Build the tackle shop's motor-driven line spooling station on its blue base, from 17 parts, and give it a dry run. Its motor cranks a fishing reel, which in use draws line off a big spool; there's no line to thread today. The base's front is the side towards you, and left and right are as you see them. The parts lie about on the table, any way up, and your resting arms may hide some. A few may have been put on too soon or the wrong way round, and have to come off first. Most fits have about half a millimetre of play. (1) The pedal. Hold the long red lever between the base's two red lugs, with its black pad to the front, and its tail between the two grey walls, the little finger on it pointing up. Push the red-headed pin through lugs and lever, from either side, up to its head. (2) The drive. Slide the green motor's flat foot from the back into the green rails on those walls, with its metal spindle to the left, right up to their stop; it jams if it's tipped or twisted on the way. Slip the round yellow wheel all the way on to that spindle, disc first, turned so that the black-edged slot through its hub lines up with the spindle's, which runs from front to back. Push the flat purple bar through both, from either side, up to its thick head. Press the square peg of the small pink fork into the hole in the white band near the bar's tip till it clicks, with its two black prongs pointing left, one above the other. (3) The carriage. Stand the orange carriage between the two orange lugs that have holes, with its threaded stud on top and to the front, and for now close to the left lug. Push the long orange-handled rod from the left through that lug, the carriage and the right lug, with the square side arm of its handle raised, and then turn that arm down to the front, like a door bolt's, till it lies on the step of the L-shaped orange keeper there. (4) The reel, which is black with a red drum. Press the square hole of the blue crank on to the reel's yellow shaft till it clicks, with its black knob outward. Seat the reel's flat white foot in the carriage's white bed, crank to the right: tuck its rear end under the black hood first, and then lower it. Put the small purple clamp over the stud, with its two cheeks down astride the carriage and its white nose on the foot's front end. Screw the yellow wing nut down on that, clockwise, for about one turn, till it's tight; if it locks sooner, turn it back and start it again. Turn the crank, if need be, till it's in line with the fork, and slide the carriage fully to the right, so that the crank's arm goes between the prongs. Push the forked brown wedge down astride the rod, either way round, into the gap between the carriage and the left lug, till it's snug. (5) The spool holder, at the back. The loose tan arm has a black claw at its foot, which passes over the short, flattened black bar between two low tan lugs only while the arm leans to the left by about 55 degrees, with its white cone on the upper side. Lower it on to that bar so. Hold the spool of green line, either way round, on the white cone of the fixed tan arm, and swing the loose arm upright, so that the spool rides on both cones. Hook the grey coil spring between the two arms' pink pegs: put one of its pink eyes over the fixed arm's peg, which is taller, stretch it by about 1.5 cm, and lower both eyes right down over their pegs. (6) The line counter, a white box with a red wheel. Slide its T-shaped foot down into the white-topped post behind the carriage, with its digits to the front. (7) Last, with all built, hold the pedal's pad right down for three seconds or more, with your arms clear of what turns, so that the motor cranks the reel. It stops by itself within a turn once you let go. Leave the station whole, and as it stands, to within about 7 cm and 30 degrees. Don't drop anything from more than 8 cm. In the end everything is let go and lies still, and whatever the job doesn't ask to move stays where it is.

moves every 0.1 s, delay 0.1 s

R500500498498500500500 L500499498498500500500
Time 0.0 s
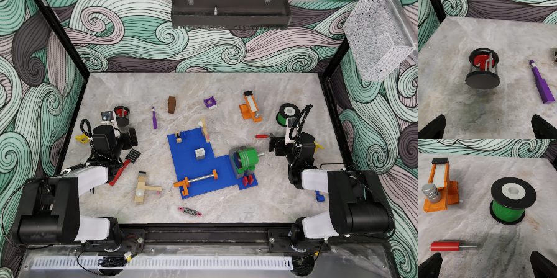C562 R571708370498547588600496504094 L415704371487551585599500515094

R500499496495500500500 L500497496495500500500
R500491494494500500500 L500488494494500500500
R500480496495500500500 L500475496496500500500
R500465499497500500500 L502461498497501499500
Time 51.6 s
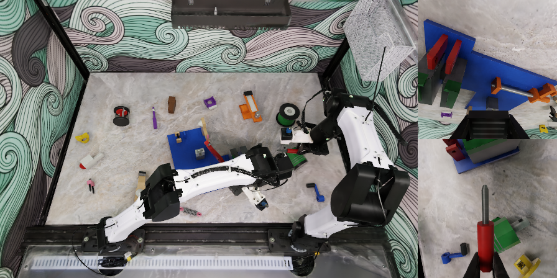C562 R573689341472596496500504600014 L520699321479593529421501438040

R483532487495484496490 L523516476488518501490
R485528487495487496490 L520512480491515500490
R486526486496488496490 L523514478490516499490
R488523486496489497490 L521515476490516499490
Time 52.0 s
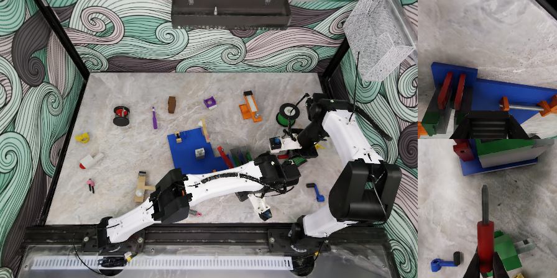C562 R567697340476597492485504599014 L527706315481596522412494453040

R491520484495491497490 L520511480492514499490
R491517484495492498490 L519510481493513498490
R493516485496493498490 L517508482494511498490
R494515484495494498490 L514505485494509498490
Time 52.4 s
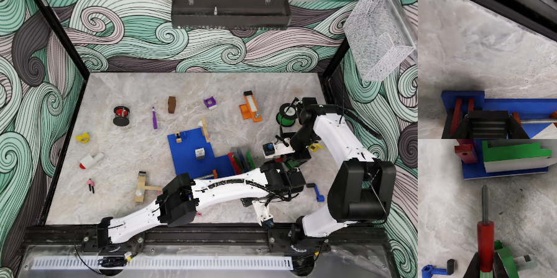C562 R564702338478597491478504597014 L532711311485597518407492465040

R496515485495495498490 L515503487496507497490
R499513487496496498490 L515504488496506496490
R500514486495496498490 L514505487496506497490
R500513485494497498490 L514504489496505496490
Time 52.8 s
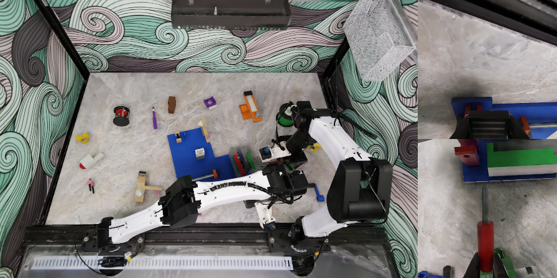C562 R562705338479597491475504597014 L535711310487598518405493469039

R501513484493497498490 L515503490497504495490
R501514483493498498490 L514502491497503495490
R502513483492498498490 L514502491497502494490
R501511483492498499490 L515502491497502494490
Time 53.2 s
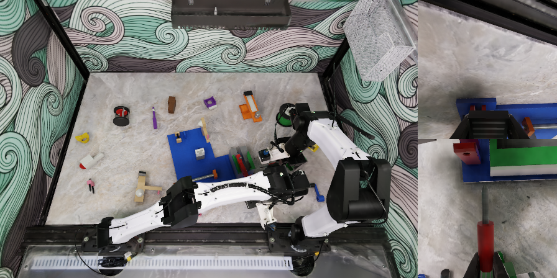C562 R562707337479597491474504597014 L537711310489598518405495470039

R501508485493498499490 L514502491497502494490
R501508485493498499490 L510501491497502495490
R501508484492498499490 L509501491497502496490
R501507484492498499490 L508501491497502496490
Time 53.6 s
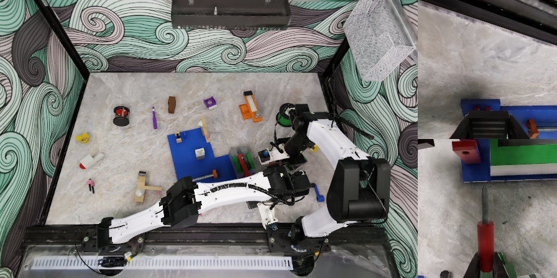C562 R562708337480597491474504596014 L538712310491598519404497471040

R501506485493498499490 L509500490496502496490
R501503488495499499490 L509500490496502496490
R501501492496499499490 L508500490496501496490
R501500496 L508500491496501496490
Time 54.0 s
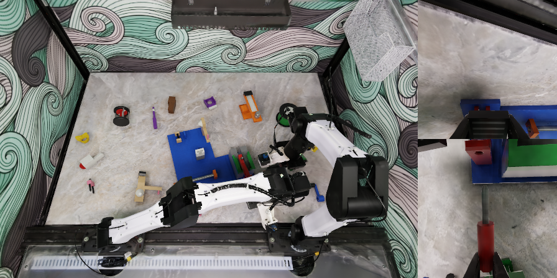C562 R562710334480597485473509596014 L538712310491598520404497471040

L508500491496501496490
L508500491496501496490
L508500491496501496490
R500499502 L508500491496501496490
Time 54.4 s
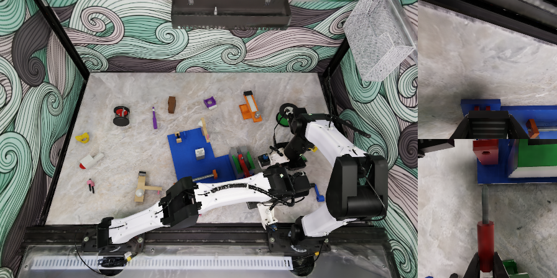C562 R562710333481597483472511595014 L538712310491598520404497471040

R500499502 L508500491496501497490
R499499502 L508500491496501497490
R500499502 L507500491496501497490
R500499502 L506501492496501497490
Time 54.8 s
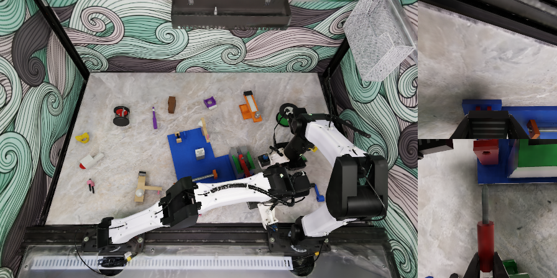C562 R562710333481597483472511595014 L540712309495598517404500472040

R500499502 L501500496
R500499502 L493500504502500503490
R500499502 L492499505502499503490
R500499502 L492499505502499503490
L492499504502499503490
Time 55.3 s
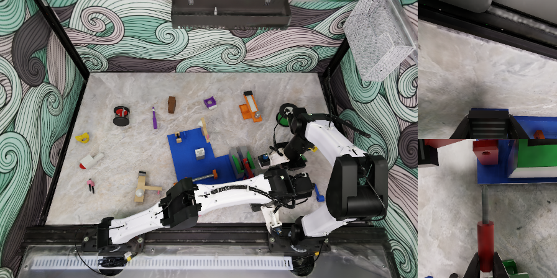C562 R562710333481597483472511595014 L542712306498599515404502473040

L493499503501499503490
L494498502
L495498502
L495498502
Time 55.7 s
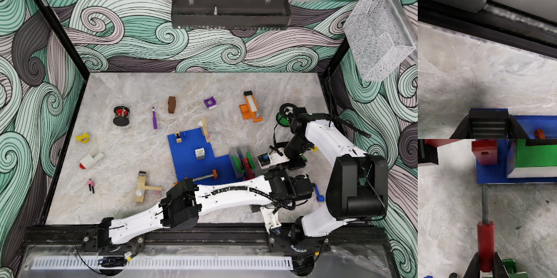C562 R562710333481597484472511595014 L542713306497599516403501474040

L496498502
L497498502
L501498503
L501498504
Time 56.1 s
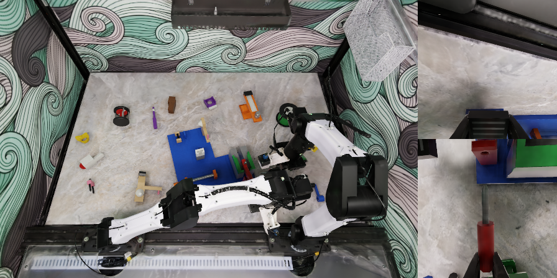C562 R562710333481597484472511595014 L540713306495599515403499474040

L501498504
L501498503
L501498503
L501498503
L503499502
L504500501
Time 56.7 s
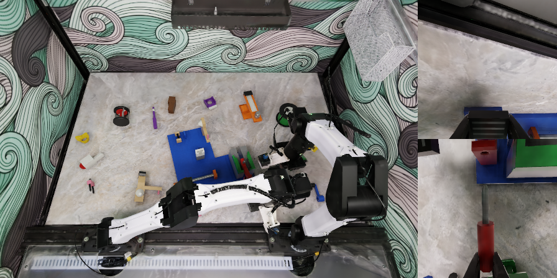C562 R562709333481597484472511595014 L540712307494599514404499472040

L503501500
L502502500
L502503499
L501501502
L500500504501500500490
L499500505
L499500506
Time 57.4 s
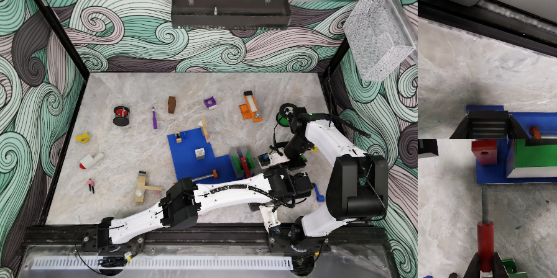C562 R562709333481597484472511595014 L540711307495599515404500472040

L499501506
L499501506
L499501505
L500501504
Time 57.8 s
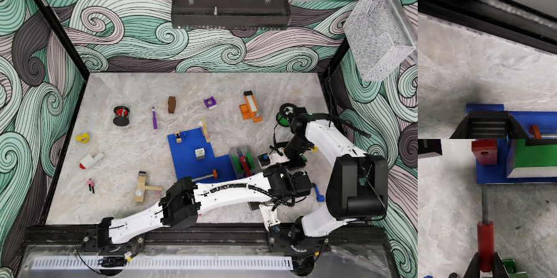C562 R562709333481597484472511595014 L540711308495599515404500471040

L500501503
L500501503
L500501503
L500501503
L500501502
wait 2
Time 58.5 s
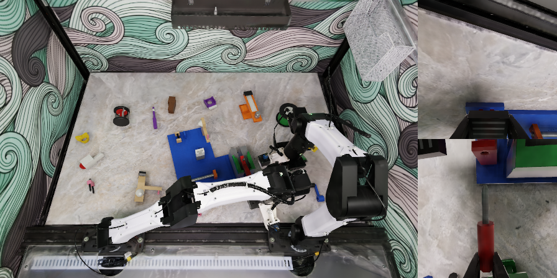C562 R562709333481597484472511595014 L540711309495599515404500472040

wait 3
L501501498500501500490
L503501496500502499490
L502502496
L501502496
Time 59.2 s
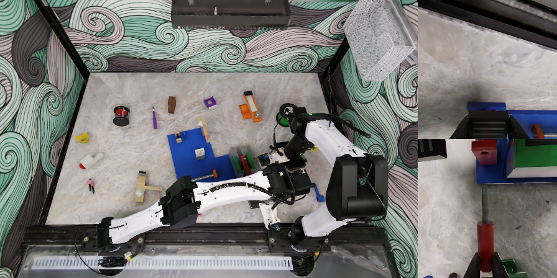C562 R562709333481597484472511595014 L541712309496599516404501472040

L500502496
L501499496
L501499496
L500500496
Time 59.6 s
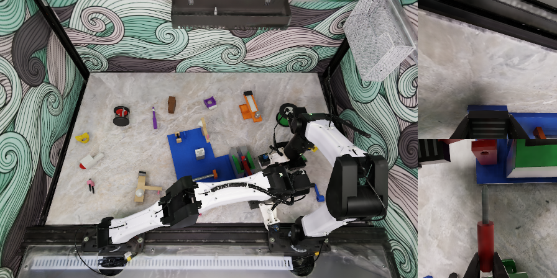C562 R562709333481597484472511595014 L541713309496599516404500473040

L500501496
L501501496
L501500496
L501499496
L500500495
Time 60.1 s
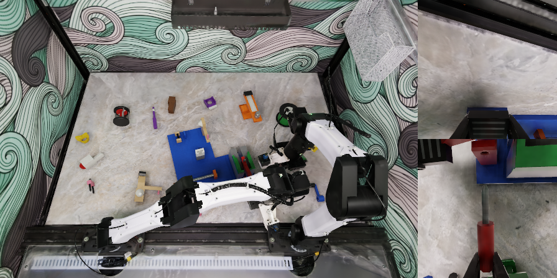C562 R562709333481597484472511595014 L541714309496599516404500473040

L500501495
L500499496
L501495496
L501493496
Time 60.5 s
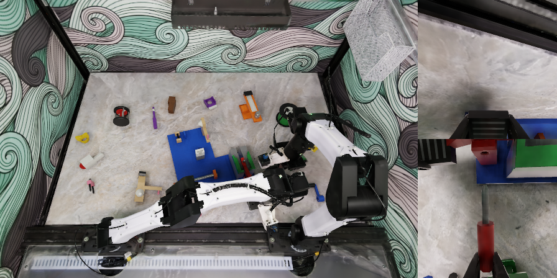C562 R562709333481597484472511595014 L540716309495599516404499473040

L501492496
L501492496
L501492496
L501492497
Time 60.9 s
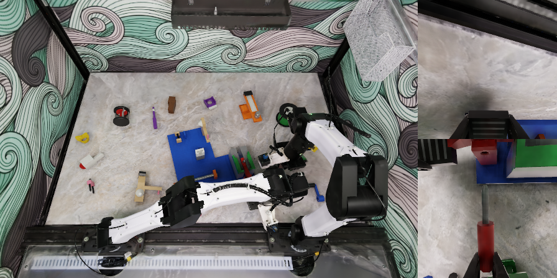C562 R562709333481597484472511595014 L540717309495599515404499473040

L501491498
L501491498
L500493498
L500497499
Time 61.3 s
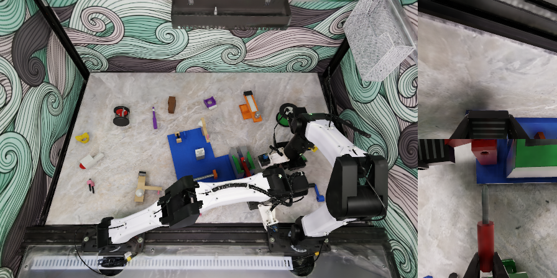C562 R562709333481597484472511595014 L540715309496599516404500473040

hold
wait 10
L499502499
L499502498
L500503499
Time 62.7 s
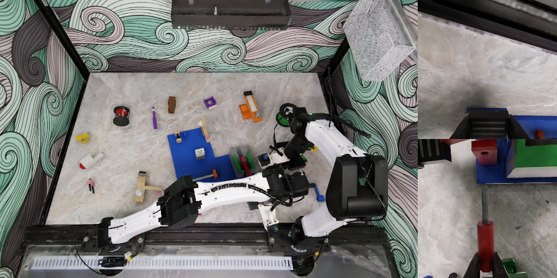C562 R562709333481597484472511595014 L540714309496599516404501473040

L501503499
L502504499
L502505499
L502507499
L501509499
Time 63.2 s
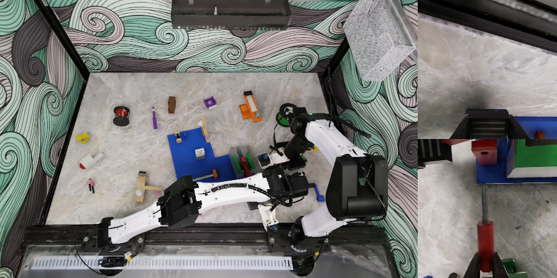C562 R562709333481597484472511595014 L541715308496599516404501473040

L501510500498499500490
L501509500497499499490
L501507499495500499490
L502508496493500498490
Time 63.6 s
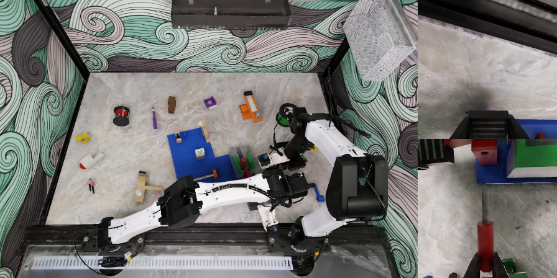C562 R562709333481597484472511595014 L540717308496599515404500473040

L502505496491500498490
L501505497491500498490
L500503500491499498490
L500503502492499498490
